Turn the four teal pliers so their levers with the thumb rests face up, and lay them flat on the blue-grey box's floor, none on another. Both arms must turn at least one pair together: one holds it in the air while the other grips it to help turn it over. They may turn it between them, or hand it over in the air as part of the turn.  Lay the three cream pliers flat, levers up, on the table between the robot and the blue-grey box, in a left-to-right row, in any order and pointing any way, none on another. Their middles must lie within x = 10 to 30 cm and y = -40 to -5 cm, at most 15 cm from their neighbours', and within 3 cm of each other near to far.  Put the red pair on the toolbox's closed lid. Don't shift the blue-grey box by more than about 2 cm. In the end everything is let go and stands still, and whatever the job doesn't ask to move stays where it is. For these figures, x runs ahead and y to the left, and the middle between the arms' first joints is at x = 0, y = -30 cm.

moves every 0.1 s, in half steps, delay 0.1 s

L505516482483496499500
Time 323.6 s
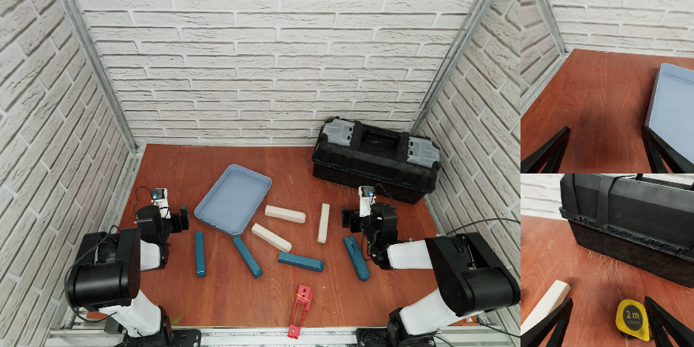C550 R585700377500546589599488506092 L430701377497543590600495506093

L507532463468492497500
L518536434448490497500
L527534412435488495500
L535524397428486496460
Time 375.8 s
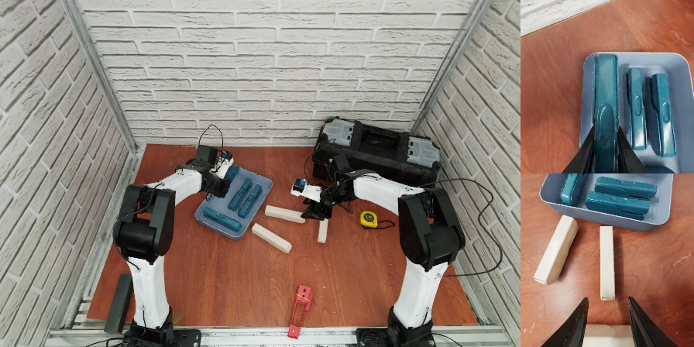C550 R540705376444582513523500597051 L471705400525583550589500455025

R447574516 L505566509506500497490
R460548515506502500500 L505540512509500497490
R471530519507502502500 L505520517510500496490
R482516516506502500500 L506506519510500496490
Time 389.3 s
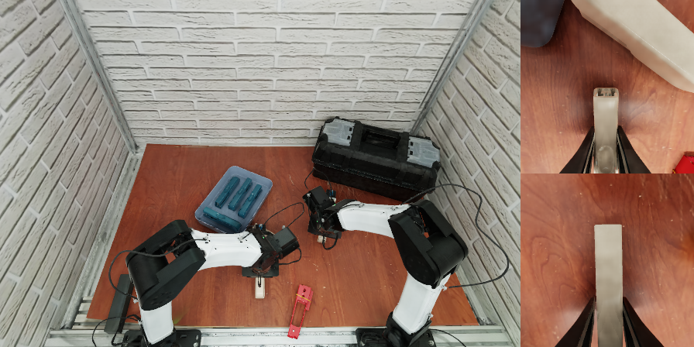C550 R557717366511592538597498476029 L503717331499597525600501501037

R499508493497498503476 L504504502
R500508492497498503476 L506498503
R500508492499500501476 L506498503
R502506493 L500460494
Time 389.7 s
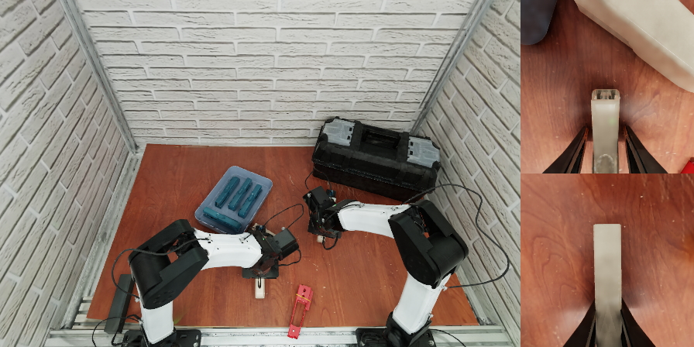C550 R557717366510592539597499477024 L504718331500597525600500501047

R500506492 L495420488496500501500
R503472486 L501382486495498491500
R506436480 L510354488495498480500
R483404472495500521490 L517370503491502449509
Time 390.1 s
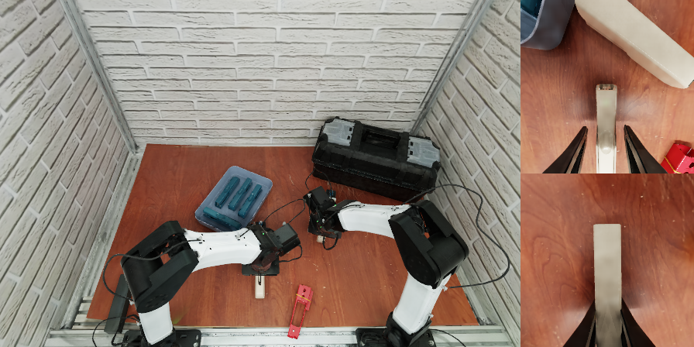C550 R557717365510592538597499477024 L504709331501597524600498501047

R457374474497502544490 L519396521483506423509
R421368494503502571490 L511412539481506412505
R401378505507502589490 L518412549485506405500
R400402498502502593490 L529404549491510399500
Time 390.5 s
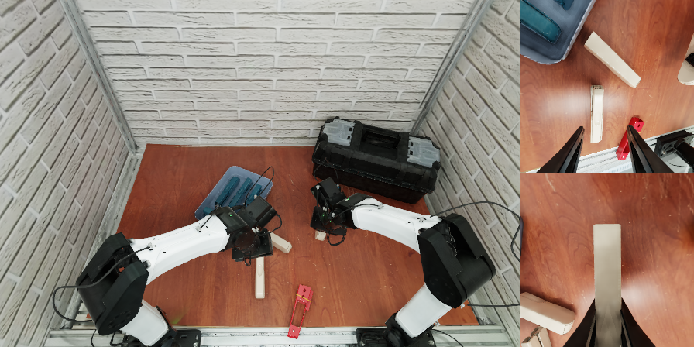C550 R551703361491593536596518477024 L503694336532593520594466509056

R400416489499502593490 L531398551495510398500
R400406492501500595490 L527406559494508396500
R397386503506500598490 L526416563493506398500
R393364514513500602490 L519410564495504398500
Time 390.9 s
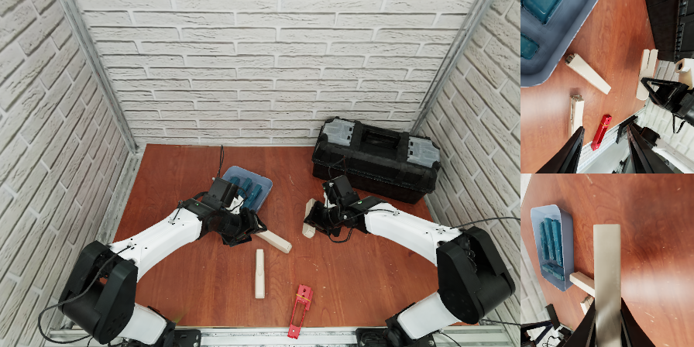C550 R540696359456583534579554472024 L502686347568571517569430518056

R393350517516500605490 L512402563500504400500
R395354510516498605490 L509394554506506410500
R395358502516496602490 L508392547513506417500
R409374499513496594490 L507406534512506431500
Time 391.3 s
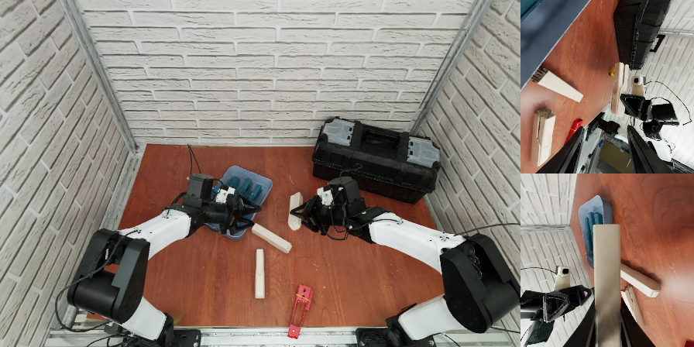C550 R527685360426556537547583469024 L501680358590538520532409528056

R417386498509496587490 L505422523511506441500
R433406502507498572490 L504436519507504455500
R448420499506500560490 L505448514507504463500
R463428496508500544490 L507464507505504476500
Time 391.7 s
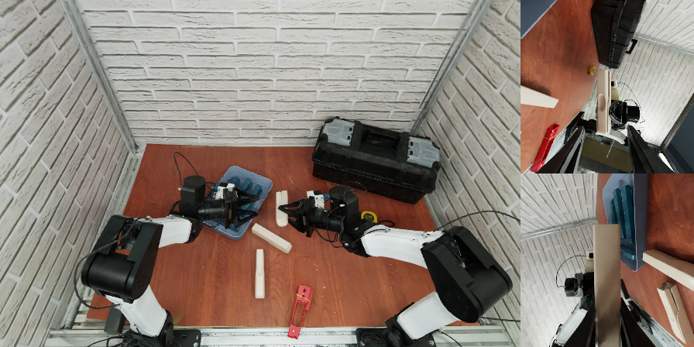C550 R517680359412529538516593466024 L501676363596515522507406532056

R473436495509498530490 L510478502502504485500
R483444499511498520490 L509480497505506490500
R486454499511498515490 L506478495507506493500
R487462498510498510490 L503480494509506495500
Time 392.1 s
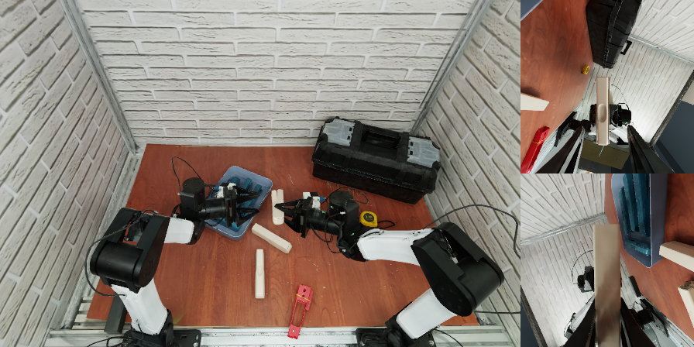C550 R515676358410519538505594465024 L502676365597509523500406535056

R487466498510498510490 L503480494510506496500
R487468498510498507490 L505480493510506496500
R487468498510498507490 L505482493509506497500
R492472500508498506490 L503484494509504497500
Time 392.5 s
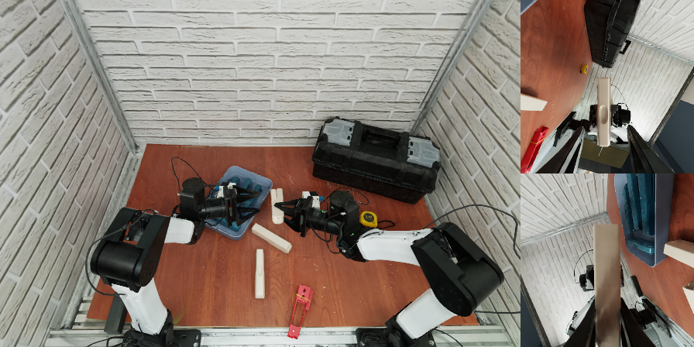C550 R514675358409517538503594466024 L502675365597508523500406535056

R494476503507500505490 L502488496507504499500
R498480504506500503490 L503488497504502499500
R498482504 L501492499
R498484504 L500492500
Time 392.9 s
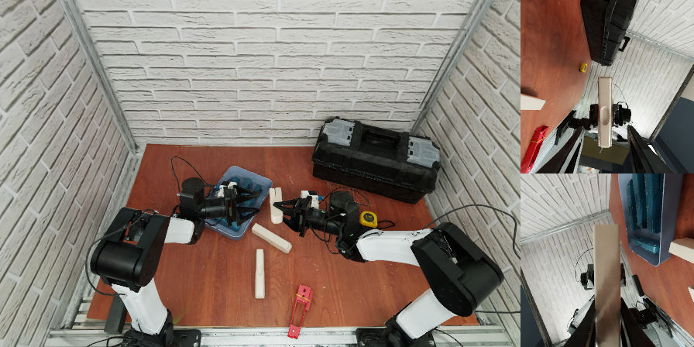C550 R513673358409515538502595467024 L502674364598507521499406533056

R498486504 L500492500
R500490503 L500494500
R500494500 L501494501
R501496499 L501494501
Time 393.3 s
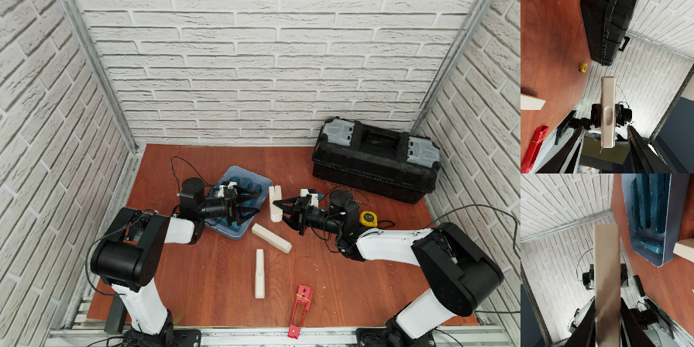C550 R513672358408514538501595468024 L502674364598507521499406533056

R501496499 L500494500
L501494501
L501496501
hold
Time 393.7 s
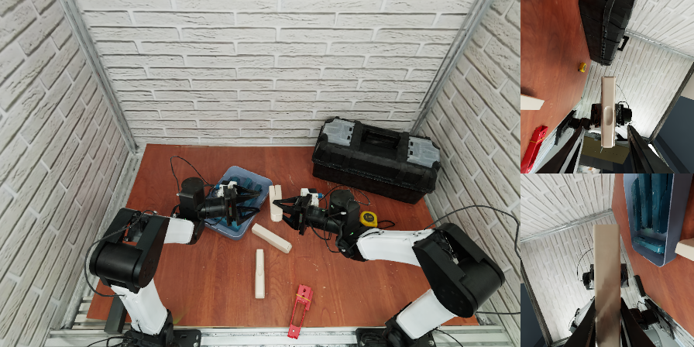C550 R513671358408513538501595469024 L502673364598506521499405532056

hold
hold
hold
hold
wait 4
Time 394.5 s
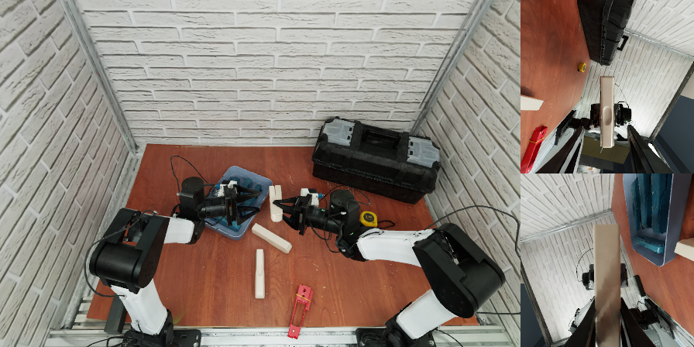C550 R513672358408513538501595469024 L502673364598506521499405532056

hold
L525500515501496499500
L551498529501492499500
L567500528501494499500
L566508524
L546514517497496500500
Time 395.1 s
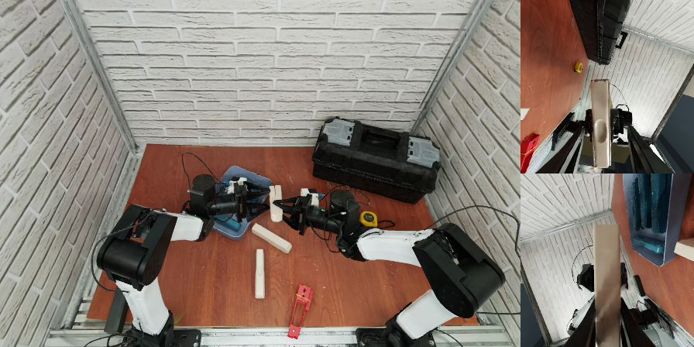C550 R513672358408514538501595469024 L511671365598505520499405530056

L535514514
L521514511
L512512508497498500500
L505512506
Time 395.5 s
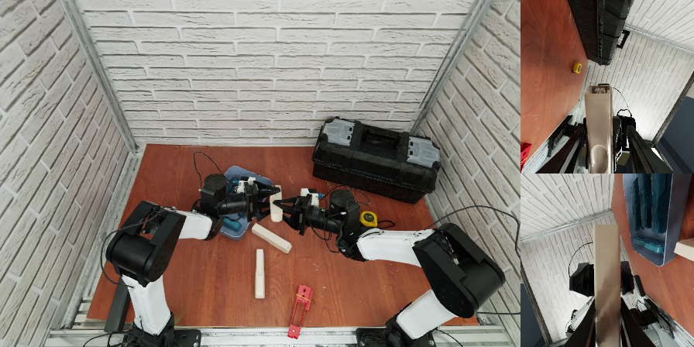C550 R513672358408514538501595469024 L517672366598506520499405530056

L501512507
L500512506497498500460
L500514506497500500460
L500512506497500500463
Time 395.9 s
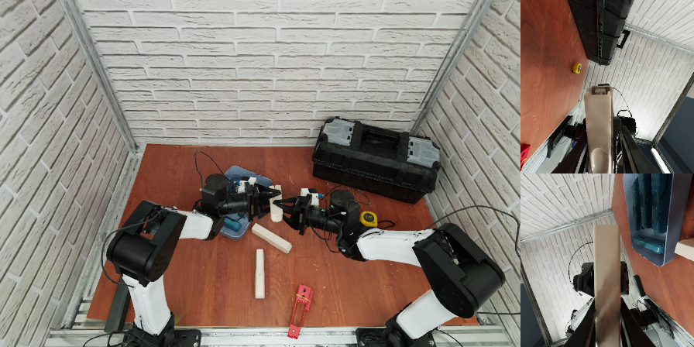C550 R513671358409513538501595470024 L517672366598506520499405531031

R499508499 L498508504500498500476
R497506497 L498506504500498500476
R497506497 L498506504500498500476
R497506497499498501528 L498504504
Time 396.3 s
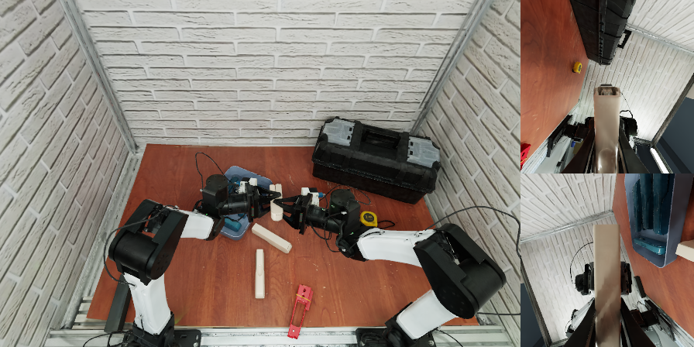C550 R513671358409513539501595470024 L518672366598505519499405532025

R497504497499498501528 L497504503
R497504497499498501524 L497502503
R500504500
R500506500 L499498496
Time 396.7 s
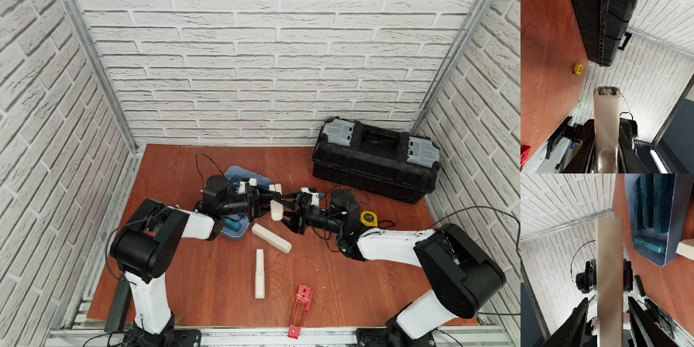C550 R513671358408513538501595470051 L518673367598506521499405532025

R500506500 L500498494
R519512485496498498500 L472500482501506501490
R538520467493494495500 L445500467500508503490
R563544447501480475500 L424536450491510522490
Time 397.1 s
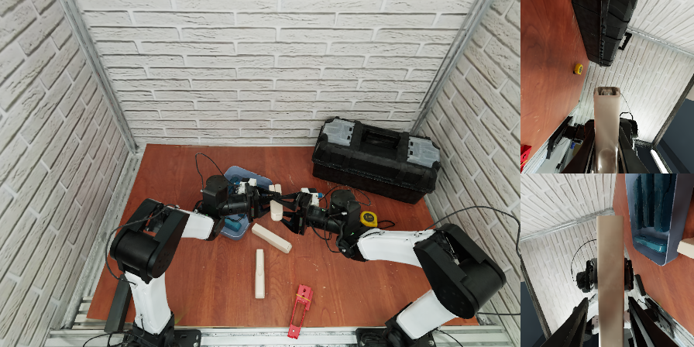C550 R514672357408513536501595469051 L516674367598506521499405532025

R577552436514466457500 L419564439481512542490
R560536456536458445500 L433552445490514551490
R538530467546452441500 L444540451498514554490
R521552475543446435500 L440540444502516561490
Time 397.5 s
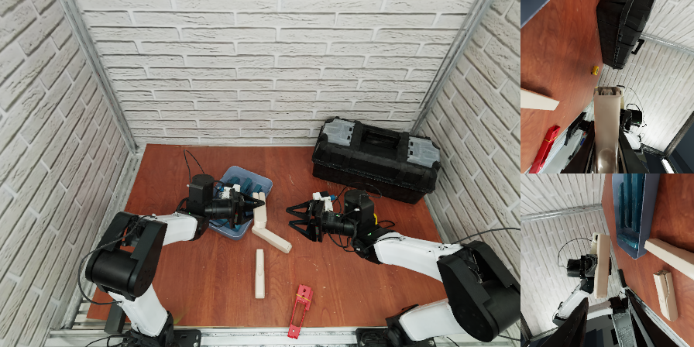C550 R523676352408527528521595479051 L504679363595524520516407534025

R522576471538444432500 L430548434505516567490
R527594467538444424500 L413564417504516581490
R531598463543444417500 L399572411504518592490
R531578474554442417500 L396566411509520598490
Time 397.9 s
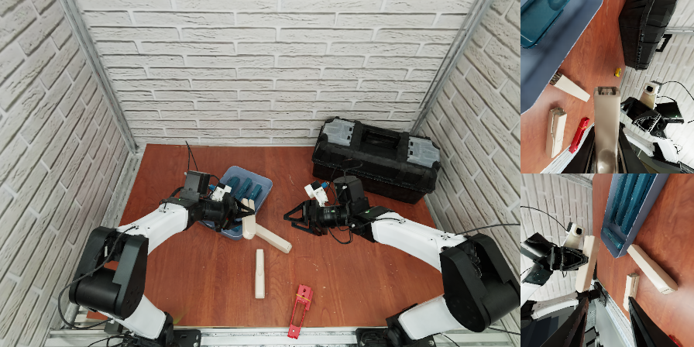C550 R524682351414549514551586511051 L495684356584552518547416526025

R528562483560440417500 L396556417515520601490
R527560494560442417500 L390566411512518604490
R528562498558444416500 L386576407507516605490
R524562502557446417500 L386576412507510602490
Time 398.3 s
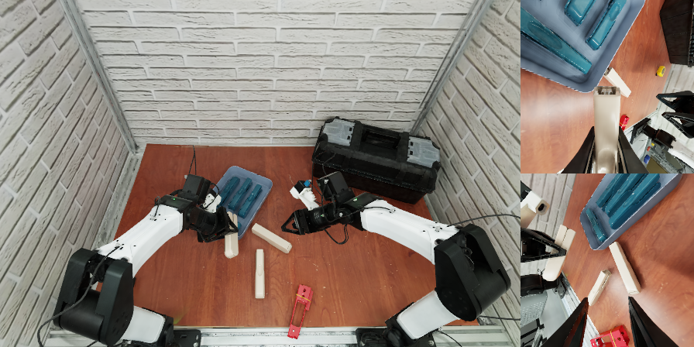C550 R524689350433573511567554550051 L482691347553583520582444513025

R520558506557448417500 L387568422509506601490
R508554512551454431500 L407552438511506585490
R499548514546462441500 L425544449513504570490
R504544507527474459500 L448540461507502546490
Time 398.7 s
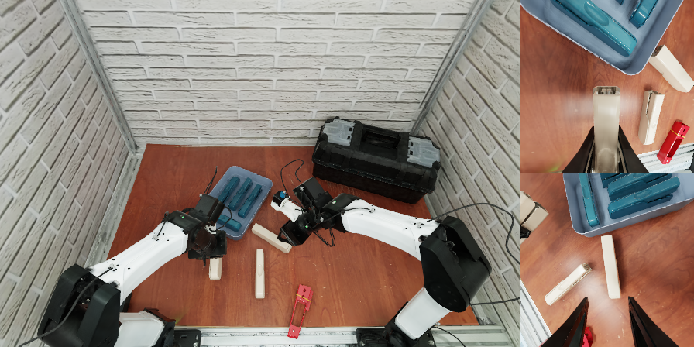C550 R522697350456588519561514578051 L472700336516596523599483503025

R506538500511486474500 L466534472500500527490
R511522503505494485500 L479518486499496514490
R511510503502498490500 L488510492500496508490
R510504502500498492500 L488508490498496507490
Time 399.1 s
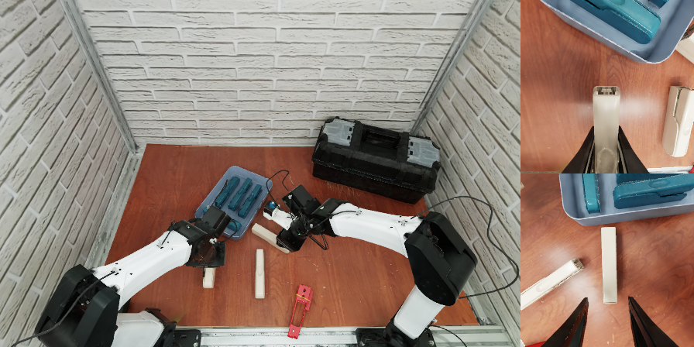C550 R522703350465591522555502584051 L468704333504597526600496499025

R510504499499498493500 L486510485495496507490
R510504499499500493500 L486510485495496507490
R510504499499500493500 L485510484495496507490
R509504497499500493500 L486508485494496505490
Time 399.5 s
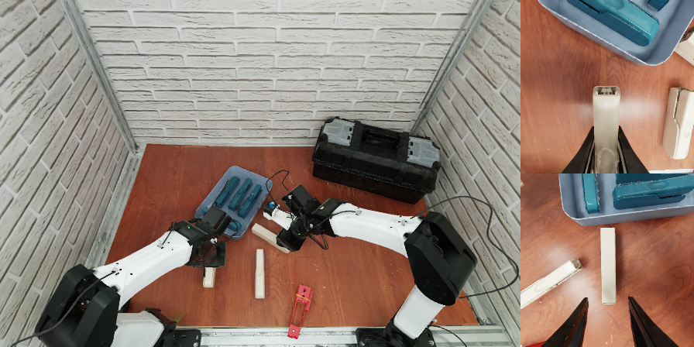C550 R522703350465591522554500584051 L468704334503596527600497499025

R509502497 L491506487496498504490
R506502497 L493502490
R504502496 L496502493
L497500497
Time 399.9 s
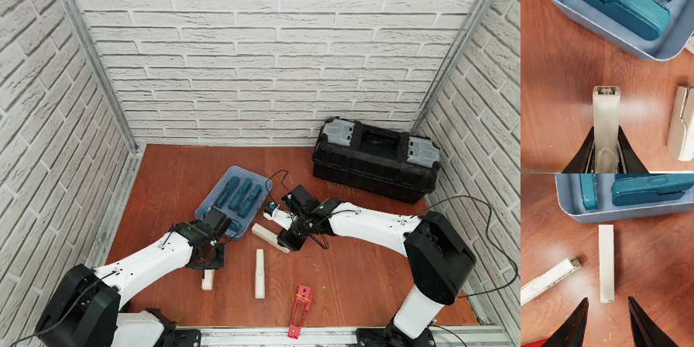C550 R523703350467592522554499584051 L467705332501597525600499501025

hold
hold
hold
R486532508501500501500 L506524503503500497490
R473562515503500503500 L511550506506500497490
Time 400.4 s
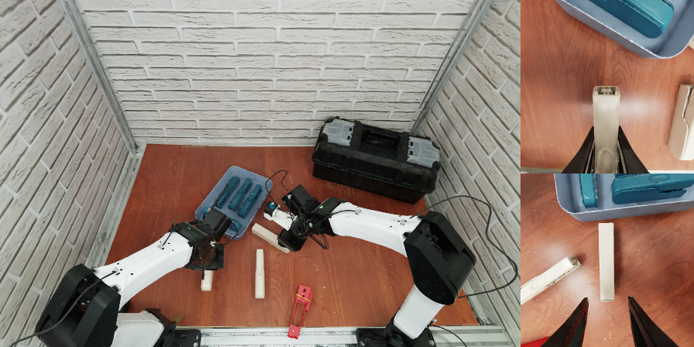C550 R523703350468592522554499584051 L466706332500597524600499501025

R467578517 L511562503506500497490
R470574517 L512558508507500496490
R477550516504502504500 L511538515509498495490
R481532518503502506500 L509528516507498496490
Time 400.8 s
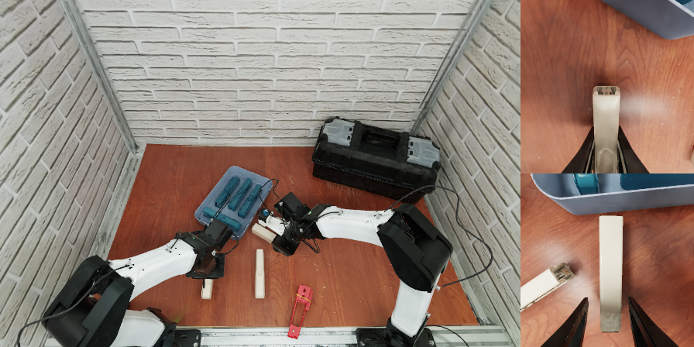C550 R519715351469593520553499585051 L466715329499597523600501500025

R488518514503504506500 L508516514504498496490
R491510508 L507510510
R493502507 L504506507
R497500506 L503504506
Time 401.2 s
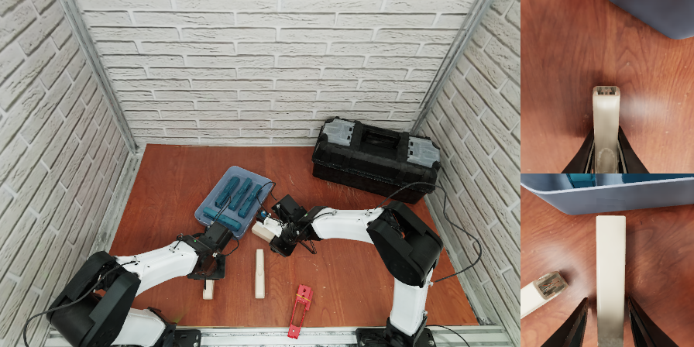C550 R518718352469593521553499585051 L466718330500597524600500501025

R498502504500502503460 L503504506501500499524
R499502501500502503460 L503504506501500499524
R500504500499502501467 L503504506501500499521
R500504500499502501476 L501504504
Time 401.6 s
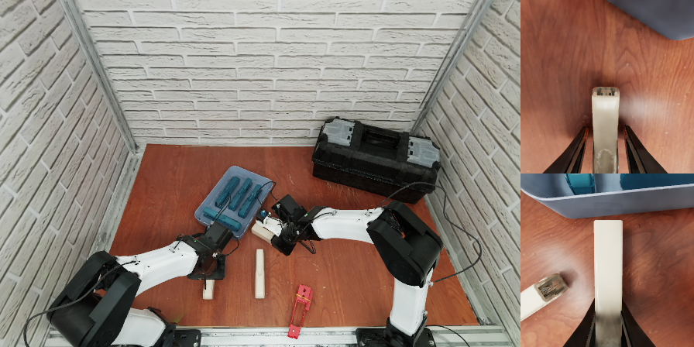C550 R517718353468592522553499585024 L466718330500597524600500501047

R501504499499500501476
R501502499500500500476
R501504499 L495466488496500501500
R503504497 L490432477493500504500
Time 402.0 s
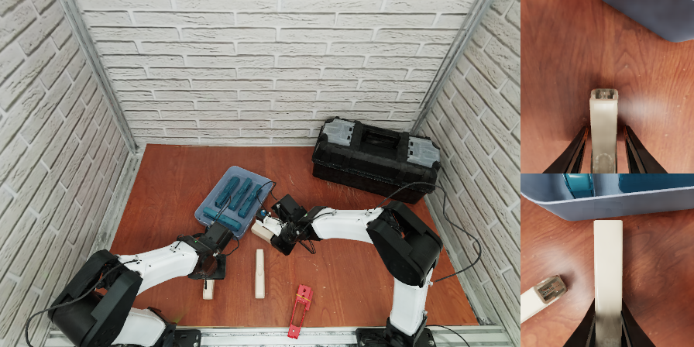C550 R517718353467592522554499584024 L467718330500597525600500501047

R507466493497500500490 L504388477492502491500
R513428488496500498490 L519360482492502474500
R513386485488504508490 L557360515498510439509
R506346486485508522490 L589370543502520411509
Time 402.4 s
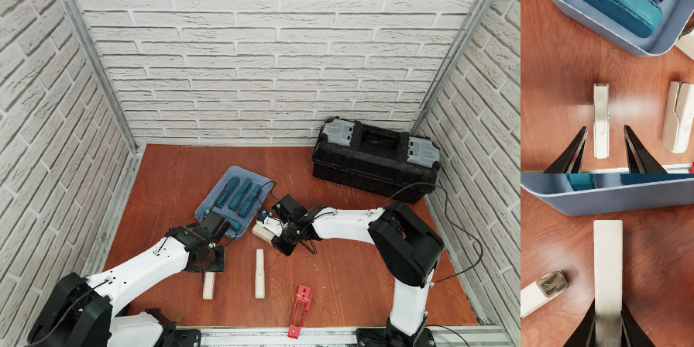C550 R518716352469593519554500584024 L469701331508596527600491501050

R487336495474522554490 L597402560500522400505
R476350495462532576490 L601420567498522395500
R473374500457536589490 L598416573503520394500
R466384507458536596490 L596396577511518391500
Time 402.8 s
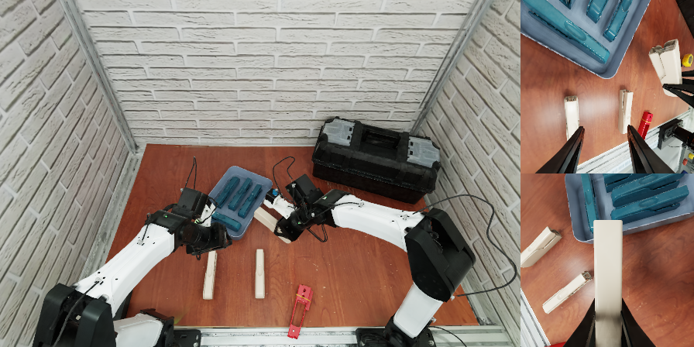C550 R518696353449585515561523575024 L477691340547585524587451503056

R464384514462536598490 L591390574517516389500
R462370524466536602490 L584394570515514390500
R466360526472536602490 L573400561515514402500
R475356526475536602490 L565400552515516410500
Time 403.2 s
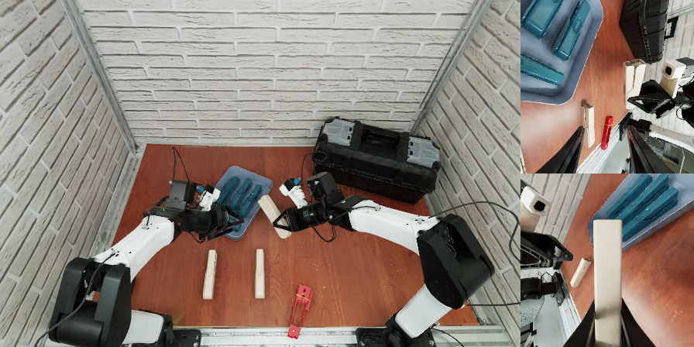C550 R516688355422561514559564549024 L487684352581553525555416502056

R481372523475534597490 L558396545520516421500
R485386522475532591490 L553396533522516433500
R486396521477532584490 L546410520519514441500
R488406522477534581490 L542420513518514448500
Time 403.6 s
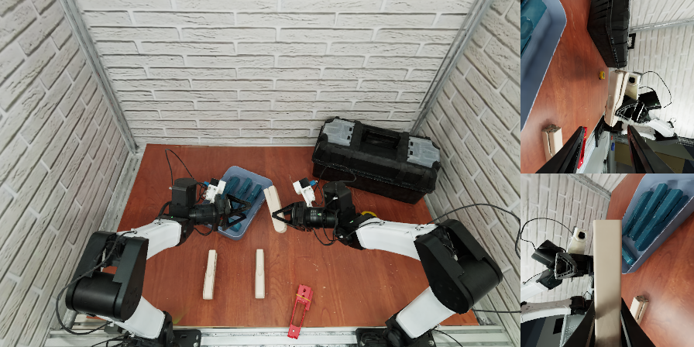C550 R514681356408530524536591522024 L495677360594522526523403501056

R492424518478532570490 L538440511512512457500
R495432513479530563490 L531452512508508465500
R497442508488520546490 L525466507505508476500
R500452508496514531490 L523478504502508485500
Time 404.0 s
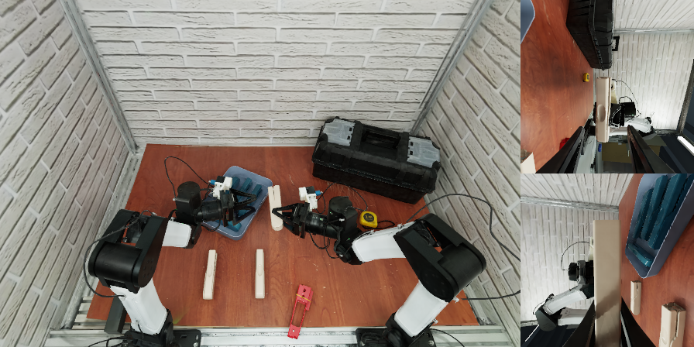C550 R513679356407510534511599501024 L500675364597505525504400502056

R503458509504510519490 L517480501503506492500
R501464507507506513490 L511478500506506495500
R500470506508504509490 L508474500510504496500
R498472504510504507490 L507474502513504496500
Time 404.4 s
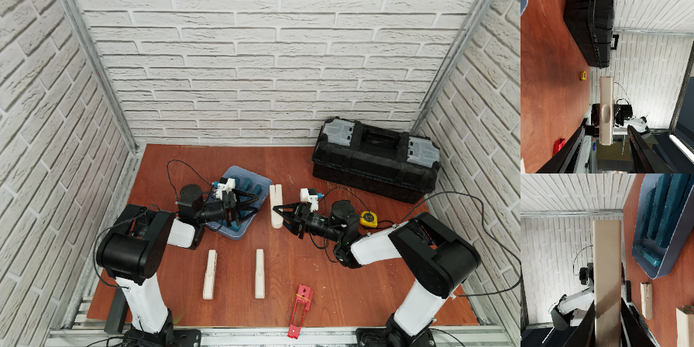C550 R513676357407505538503600496024 L501676364597502524501400506056

R498474504510504505490 L507474502513504496500
R498476504510504505490 L507474502513504496500
R498480504508504503490 L507478502510504496500
R499480501508502503490 L504486499506504497500
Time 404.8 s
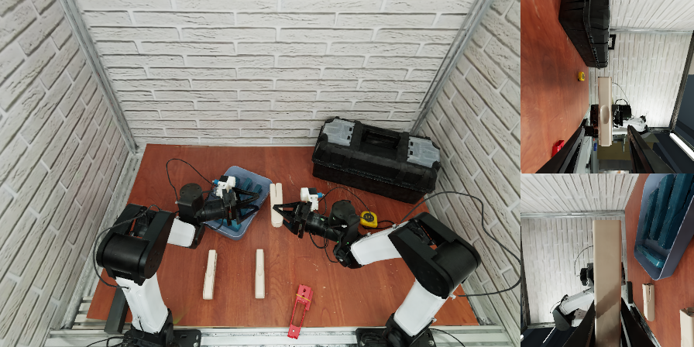C550 R513675357408503539502600497024 L502673364597500523500400503056

R499484501506502503490 L503494497
R499488501 L502502496
R500490500 L500504497
R500492500 L501504499
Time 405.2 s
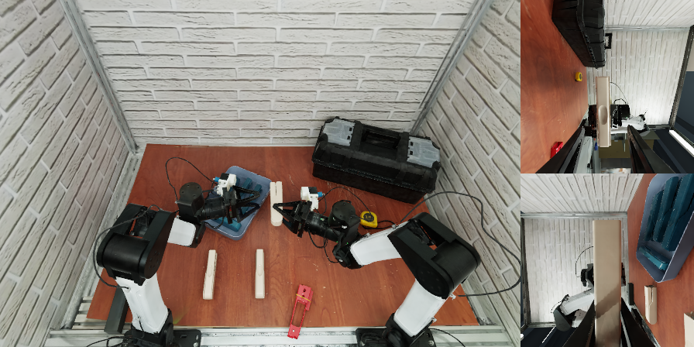C550 R513674358408501540501600499024 L502672364597499522499400500056

R500494500
R500494500
R500494500
R500494500
R500494500
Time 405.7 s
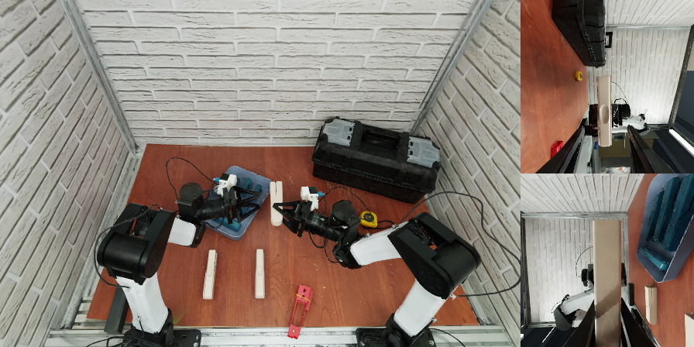C550 R513674358408501540501600499024 L502672364598499522499400501056

hold
hold
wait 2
L526508514497496503500
L551514529494492503500
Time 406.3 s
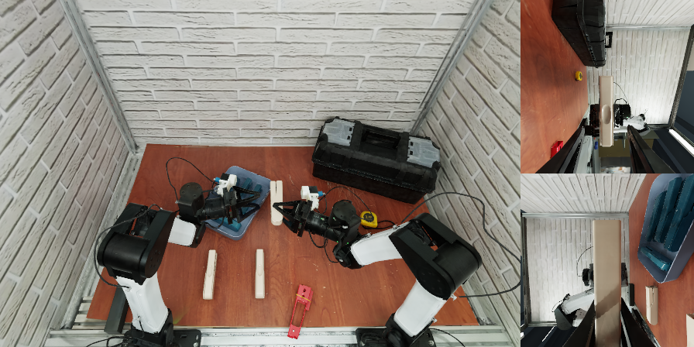C550 R513673357408500540500600500024 L503672364598499521499400501056

L570512528494494503500
L567510525497492503500
L547504522499492501500
L535500517501492501500
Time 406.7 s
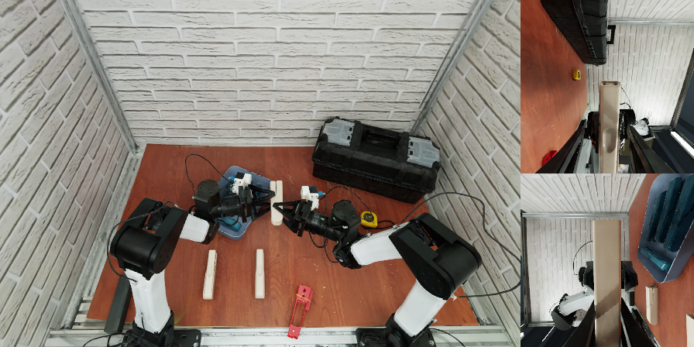C550 R513673357408500540500600500024 L514673366598500519499400502056

L518500516501492501500
L510502510501494501500
L501504510
L500504508
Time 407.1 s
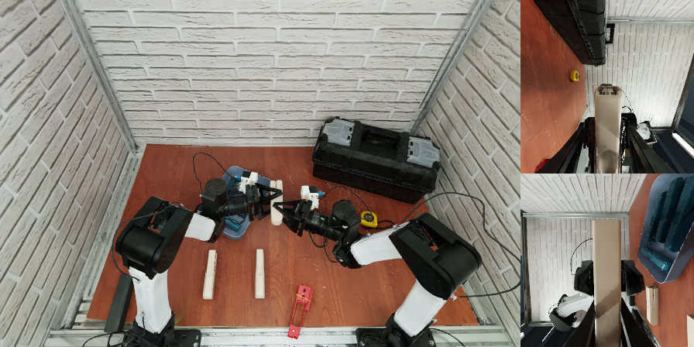C550 R513673358408500540500600500024 L518672366598500519499400502056

L498504507501496501460
L498502507501496501460
L498502507501496501463
L498504507501496501476
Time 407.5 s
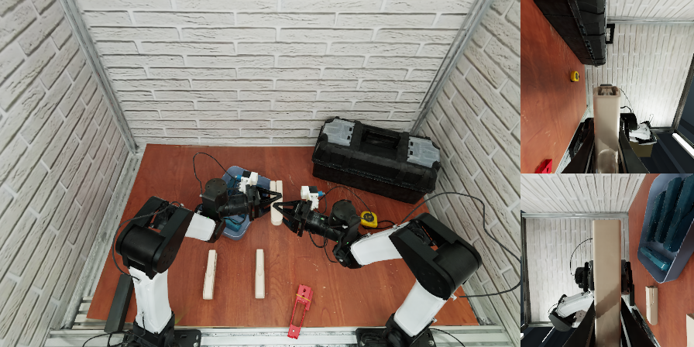C550 R513673358408501540500600500024 L518672366598499519499400502025

L498504507501496501476
L498504507501496501476
R500500500501500499528 L498504507
R500500500501500499528 L498504507
R500500500500500500524 L497502506
